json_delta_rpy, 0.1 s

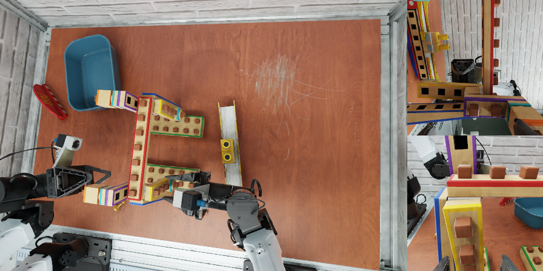R 235 -19 177, 6 100 0, 100 -6 0, 46. L 252 150 209, 23 -97 0, 0 0 100, 67. Camera 318 -181 696, 9 17 -98, 7 -98 -17

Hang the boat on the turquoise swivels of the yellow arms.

{"right": {"position": {"x": -2.9, "y": -6.7, "z": 1.2}, "rotation": {"roll": -0.9, "pitch": -0.3, "yaw": -0.4}, "grip": 0.50}, "left": {"grip": 0.72}}
